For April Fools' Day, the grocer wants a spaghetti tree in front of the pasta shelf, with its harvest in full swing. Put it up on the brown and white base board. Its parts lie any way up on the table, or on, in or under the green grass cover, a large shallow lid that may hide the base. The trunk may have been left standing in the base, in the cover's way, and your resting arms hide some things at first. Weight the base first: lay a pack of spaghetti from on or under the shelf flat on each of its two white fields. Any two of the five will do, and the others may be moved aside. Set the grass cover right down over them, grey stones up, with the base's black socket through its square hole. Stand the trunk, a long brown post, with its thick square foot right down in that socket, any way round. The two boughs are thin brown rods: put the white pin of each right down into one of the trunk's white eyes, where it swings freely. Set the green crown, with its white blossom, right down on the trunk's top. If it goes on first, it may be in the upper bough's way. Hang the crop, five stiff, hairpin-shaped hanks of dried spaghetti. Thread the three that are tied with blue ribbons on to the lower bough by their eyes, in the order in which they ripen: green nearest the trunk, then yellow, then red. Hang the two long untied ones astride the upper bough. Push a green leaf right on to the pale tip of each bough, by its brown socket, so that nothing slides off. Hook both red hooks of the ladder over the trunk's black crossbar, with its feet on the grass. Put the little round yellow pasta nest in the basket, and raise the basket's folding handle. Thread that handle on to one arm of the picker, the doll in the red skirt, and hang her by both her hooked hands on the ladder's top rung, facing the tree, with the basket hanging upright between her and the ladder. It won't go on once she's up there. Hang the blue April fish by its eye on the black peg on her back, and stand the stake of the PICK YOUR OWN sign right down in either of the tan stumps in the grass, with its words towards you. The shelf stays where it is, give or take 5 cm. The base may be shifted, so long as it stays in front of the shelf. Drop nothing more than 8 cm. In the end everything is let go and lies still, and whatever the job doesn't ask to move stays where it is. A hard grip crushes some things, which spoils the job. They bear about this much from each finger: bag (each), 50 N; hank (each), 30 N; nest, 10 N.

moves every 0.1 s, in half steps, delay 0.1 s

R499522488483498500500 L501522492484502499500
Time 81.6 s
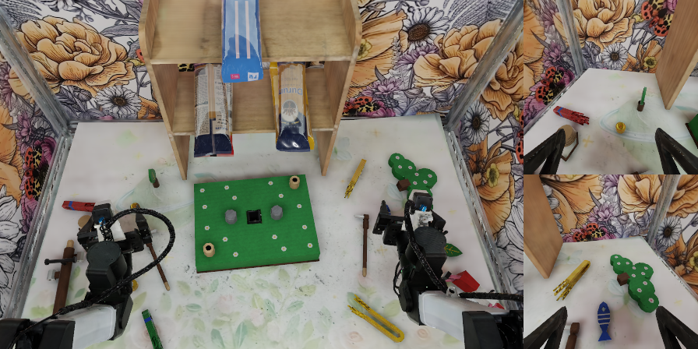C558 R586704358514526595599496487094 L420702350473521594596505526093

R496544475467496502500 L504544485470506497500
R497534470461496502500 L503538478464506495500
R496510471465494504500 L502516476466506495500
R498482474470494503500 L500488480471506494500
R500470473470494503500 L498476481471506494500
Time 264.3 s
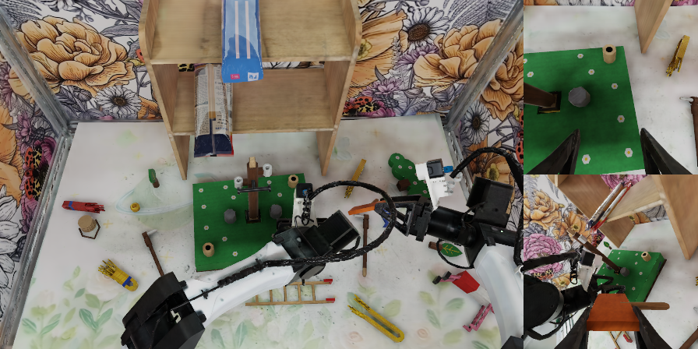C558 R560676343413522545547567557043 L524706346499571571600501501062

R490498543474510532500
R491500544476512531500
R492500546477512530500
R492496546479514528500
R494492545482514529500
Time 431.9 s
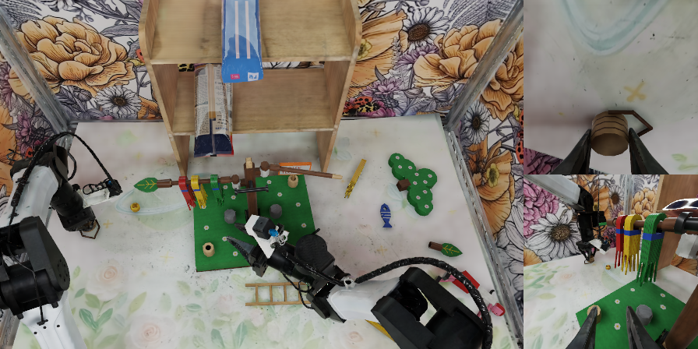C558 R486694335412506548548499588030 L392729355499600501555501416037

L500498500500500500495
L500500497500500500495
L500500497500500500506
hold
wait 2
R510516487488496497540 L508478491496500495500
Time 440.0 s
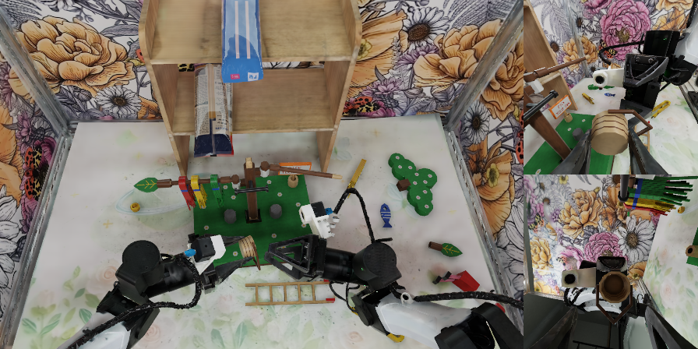C558 R504676317402490517493598516072 L495676318593507537536516408036

R472506513496506498500
R472502509
R478502511
R481504512
R487508510
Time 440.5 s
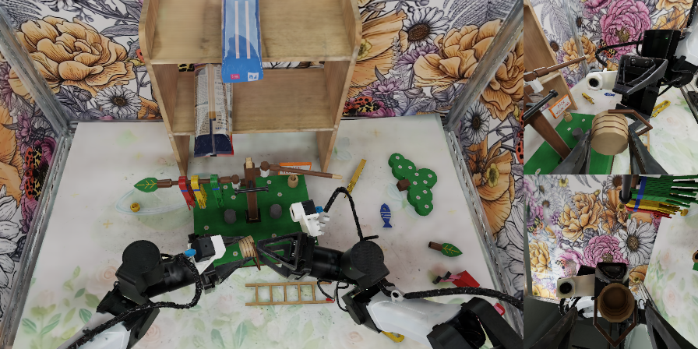C558 R498676319402490518492598516072 L495676318593507537536516408036

R488506507496502498500
R486504505
R484500502497498500500
R487500502
R494504505
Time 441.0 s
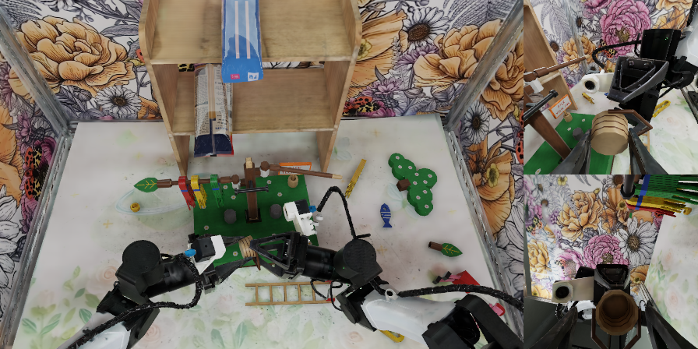C558 R495675319402489518492598516072 L495676318593507537536516408036

R498504504
R501504504497502500495
R501504504497502500495
R501504504497502500492
R500502503497500500492
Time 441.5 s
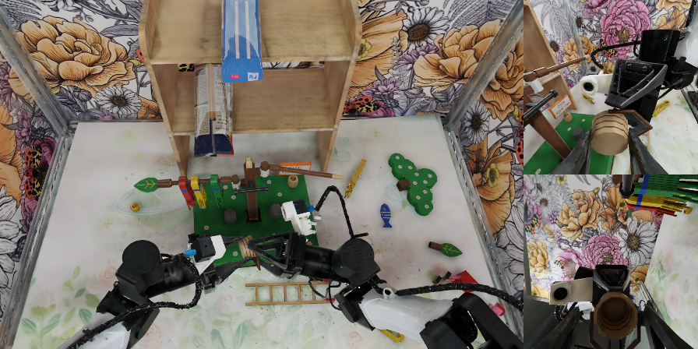C558 R495676319402490518492598516066 L495676318593507537536516408036

R501500502497500500492
R501500502497500500492
R501502502497500500493
hold
hold
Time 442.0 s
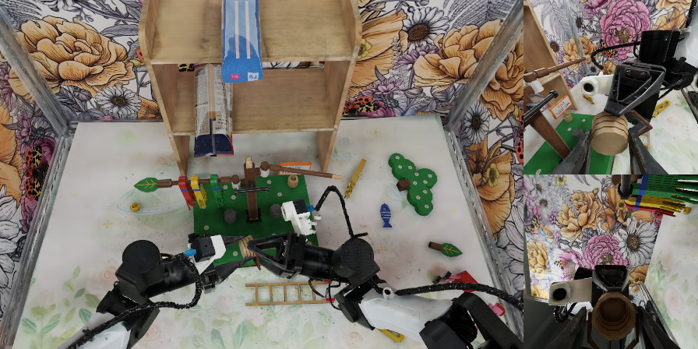C558 R495676319402490518493599515053 L495676318593507537536516408036

hold
hold
hold
R499498498500500500495
R499498498500500500495
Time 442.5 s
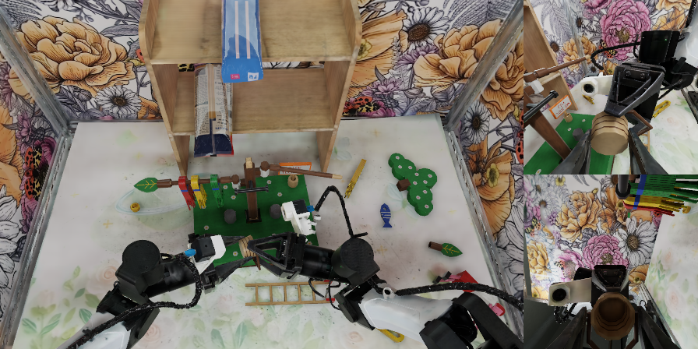C558 R495676319402490518493599514051 L495676318593507537536516408036

R500498500500500500492
R501498502501500502493
R500498500501500502494
R499498498501500502495
R500498500501500502506
hold
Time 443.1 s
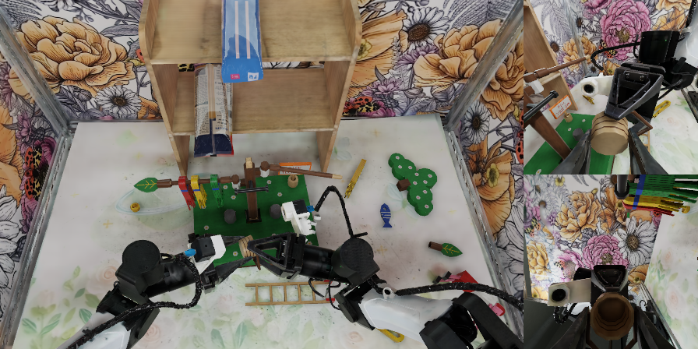C558 R495676319402490518493599514047 L495676318593507537536516408036

hold
hold
hold
L500500500499500498520
L500500500499498498520
L500500500499500498513
